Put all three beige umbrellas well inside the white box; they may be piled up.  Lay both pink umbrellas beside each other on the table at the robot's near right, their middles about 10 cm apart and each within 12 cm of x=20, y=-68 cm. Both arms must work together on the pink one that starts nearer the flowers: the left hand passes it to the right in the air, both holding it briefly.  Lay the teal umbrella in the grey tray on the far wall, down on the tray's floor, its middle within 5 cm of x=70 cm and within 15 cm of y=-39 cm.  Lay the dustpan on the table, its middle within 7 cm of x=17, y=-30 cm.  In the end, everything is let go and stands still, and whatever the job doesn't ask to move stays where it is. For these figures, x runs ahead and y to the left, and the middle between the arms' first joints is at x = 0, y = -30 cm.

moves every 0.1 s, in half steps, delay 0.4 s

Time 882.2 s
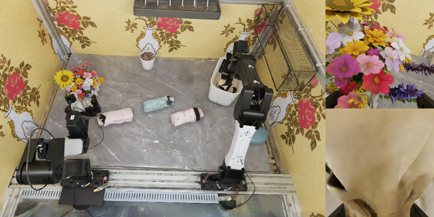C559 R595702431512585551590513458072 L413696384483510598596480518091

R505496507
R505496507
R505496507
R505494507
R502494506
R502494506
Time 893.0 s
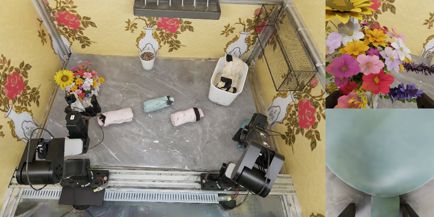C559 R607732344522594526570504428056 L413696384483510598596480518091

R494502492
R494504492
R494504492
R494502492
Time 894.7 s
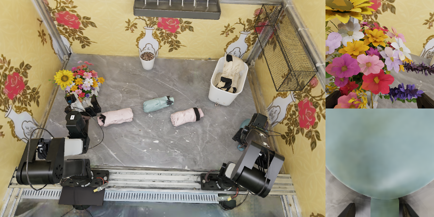C559 R607732344523594527569504428046 L413696384483510598596480518091

R493508488495498504472
R473502468487490510490
R456498449478480519490
R447466438476472519490
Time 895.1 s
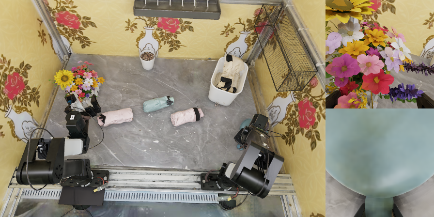C559 R608732343523593527569504428028 L413696384483510598596480518091

R445438434478468519490
R433418451486466508490
R423408473497464499490
R409428485501462497490
R407448488501466497490
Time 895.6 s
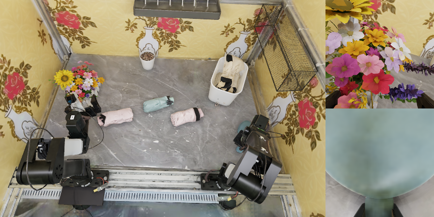C559 R604729338518596523574502433028 L413696384483510598596480518091

R433470486499480498490
R437476490501486497490
R436476498506486498490
R451476502506490498490
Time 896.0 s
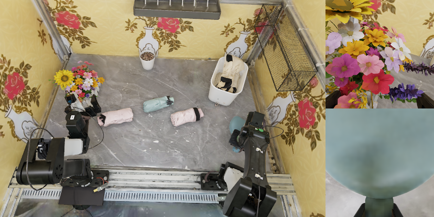C559 R592716336513595528587502451028 L413696384483510598596480518091

R448476505508492499490
R442476508509492500490
R447478508509490500490
R445478509507490501490
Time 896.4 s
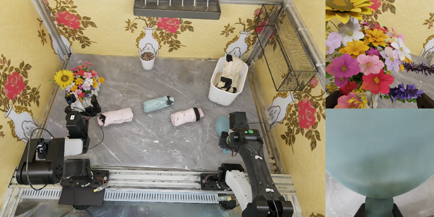C559 R579714335509595530595501467028 L413696384483510598596480518091

R441478510507490501490
R435478511510486502490
R429478511511484504490
R424476511511484504490
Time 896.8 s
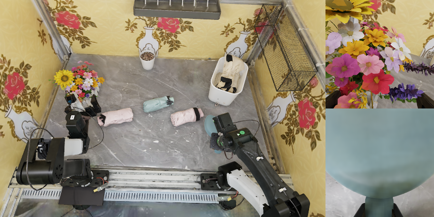C559 R569713335505594533598503478028 L413696384483510598596480518091

R412474512509480507490
R437478516509488507490
R437478515509488507490
R429478511509482507490
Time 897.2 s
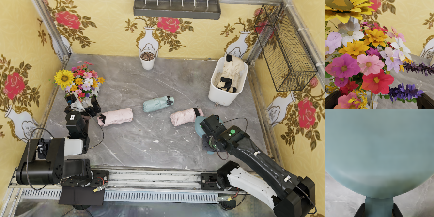C559 R558712334500594533600503492028 L413696384483510598596480518091

R409476507509474505490
R403476507509472507490
R402476506508472508490
R400474506508472508490
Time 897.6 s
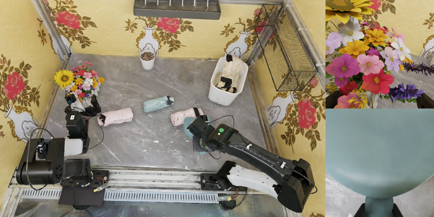C559 R548712334496595532600503504028 L413696384483510598596480518091

R425478509508480508490
R424482507508478508490
R418484503507474506490
R400484500507468506490
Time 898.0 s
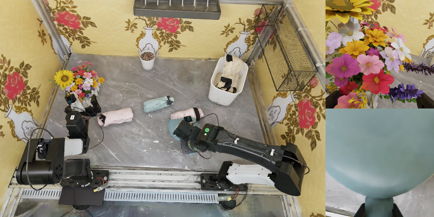C559 R534711332491595531598503521028 L413696384483510598596480518091

R414482503505474507490
R415486506507482510490
R411492506507486512490
R398496505508488514490
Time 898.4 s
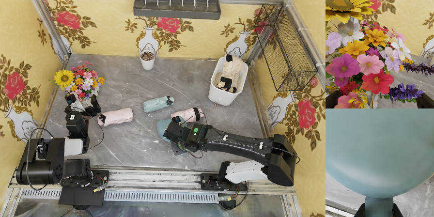C559 R523711332487594530595503532028 L413696384483510598596480518091

R418494507506492515490
R434514509506494513490
R447536508505496511490
R453546503503496507490
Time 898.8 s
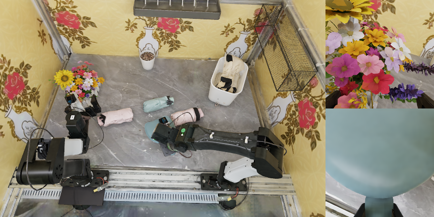C559 R511712332483594530591504541028 L413696384483510598596480518091

R471558499
R484552498503498503490
R491546500503498501490
R491534500
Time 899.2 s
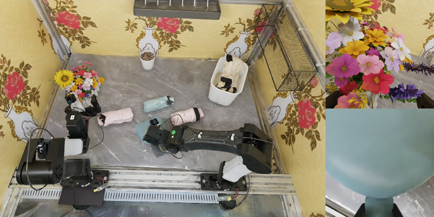C559 R502716332478593530590506544028 L413696384483510598596480518091

R494526501503500501490
R497520499502500499490
R502520499
R504520498500500496490
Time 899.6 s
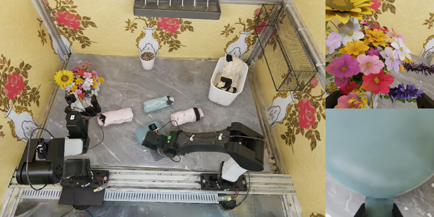C559 R502725332480593530589505545028 L413696384483510598596480518091

R506520498
R506518498500500496490
R507518497500500496490
R504514498
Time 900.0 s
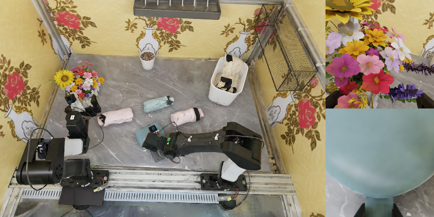C559 R503728331480593530589505545028 L413696384483510598596480518091

R502512499
R500508500
R500506500
R500506500
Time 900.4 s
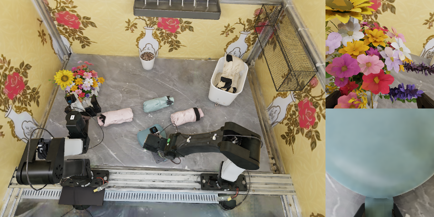C559 R504730331482594529589503545028 L413696384483510598596480518091

R500506500
R500506500
R500506500
R500506500
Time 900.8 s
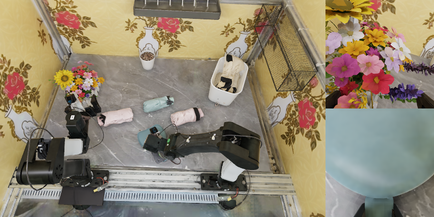C559 R504731331482594529589503545028 L413696384483510598596480518091

R502504499
R504504498
R506502498
R506502498
R506502498
R506502498
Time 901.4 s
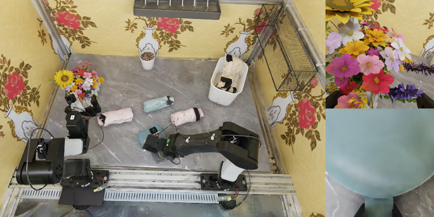C559 R503731331482594529589503545028 L413696384483510598596480518091

R506502498
R504502498
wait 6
R502502499499500498526 L508524492486508502500
R502502499499500498526 L518550486472516506500
R502502499499500498523 L521552473466524508500
L520552465463526510500
R498502496 L517540460465528511500
R498502496 L521534458466530513500
R514496492493512494500 L518528457467532514500
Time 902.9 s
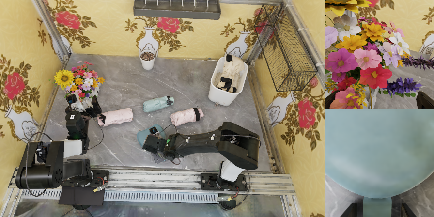C559 R504731331483594530589502545052 L414698383487515598597481516091

R531488486487526490500 L520520456469532514500
R530470485485540491500 L519516454470532515500
R523452488485548496500 L523516453468532516500
R507436495486552504500 L526516449465532520500
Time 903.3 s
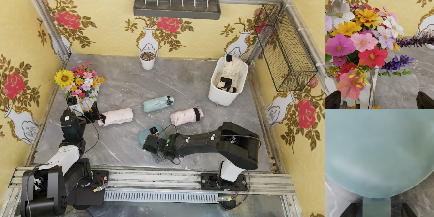C559 R504731331483594530590502544053 L415700377495524597599488508091

R501430502489552509500 L528512449466532521500
R507432510487554510500 L532506449465534526500
R512434519488554512500 L533502451464532529500
R522438530488556512537 L539498455465534530500
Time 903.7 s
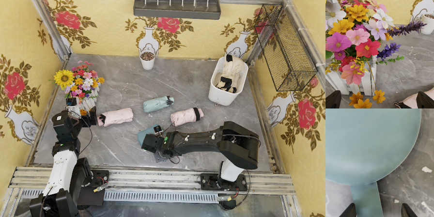C559 R508728330493596527596499528053 L415697371504533594600497497091

R526444535489556514537 L545498458466536532500
R528448538489556514520 L546504460464536533500
R528452540489556514500 L542508462462532534500
R527454543489556514500 L539506465464530533500
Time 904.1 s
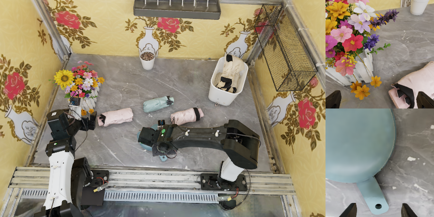C559 R508720332497597524600502504062 L418695366511546588598509483091

R527458543489554514500 L538502468466530532500
R529464542490554511500 L539502474468530531500
R531470541490554511500 L541502480469530533500
R531474541487554510500 L543508488470532531500
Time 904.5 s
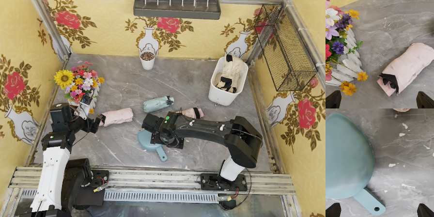C559 R512715338500598520597505476090 L427692362520560577590520461091

R532480543486554508500 L543510494472534530500
R532482543486554508500 L536516502472534530500
R533484540486554508500 L533520505472536530500
R533484540486554508500 L524524511470536531500
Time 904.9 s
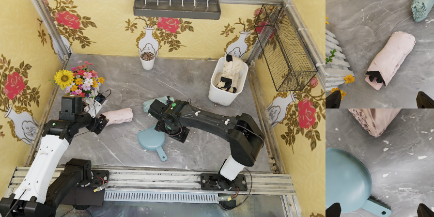C559 R517710346501599516586507450090 L436691360524574563577525441091

R531482541486554508500 L519526514471536532500
R532484543486554508500 L514526518471536532500
R532484543486554508500 L512528517469536533500
R530486539488550507500 L517526530480528524500
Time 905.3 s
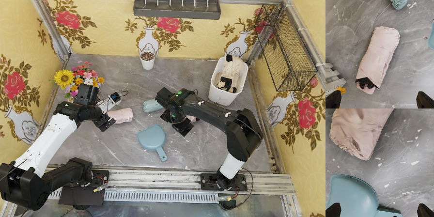C559 R522709353502599510569505428090 L444695363523587545561523424091

R527488536491546508500 L524522544489522516500
R522490530492538508500 L525518548497516508500
R521494543499528507500 L518522531498512505500
R519496553504518509500 L508526509495508504500
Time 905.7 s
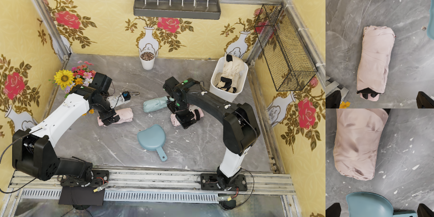C559 R527708362502600504547503412090 L448699369516595528543519412091

R518498556506510508500 L500528491492504506500
R513498555508506509500 L495532485488502507500
R506494548508502509500 L494534481488502507500
R504500529506500508500 L494530481487502506500
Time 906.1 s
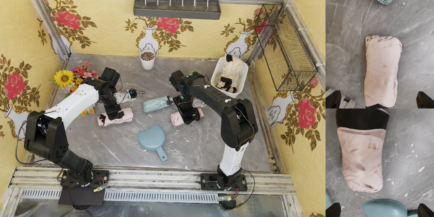C559 R531708368501600501530501405090 L452703375514596524536518408091

R504504514502500506500 L495522483489502505500
R504508505500500504500 L495516485491502504500
R506512499497500503500 L495514485491502504500
R509516496494500502500 L495514485493502503500
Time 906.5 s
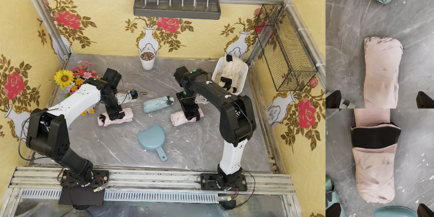C559 R534710374500600503526503403090 L452706376513596523535517408091

R511518495494500501500 L495514485493502503500
R511518495 L495512485493502503500
R507512497 L495512483491502504500
R506506499 L495512483491502504500
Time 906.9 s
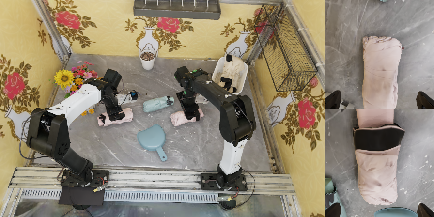C559 R534711374499600503526503403090 L452706375512597522535517408091

R504500505 L495512483491502504500
R504500505 L495512483491502504500
R505500502 L495512483491502504500
R505500502 L495512485493500503500
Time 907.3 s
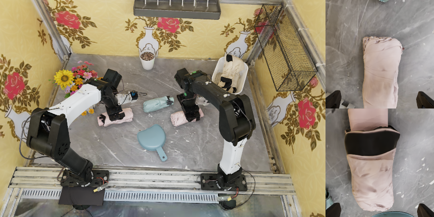C559 R535713373500600500526500403090 L452706376513597523534517408091

R505500502 L496510486493500503500
R505500502 L498508490
R505500502 L497506493
R503500503 L498504494
L498502494
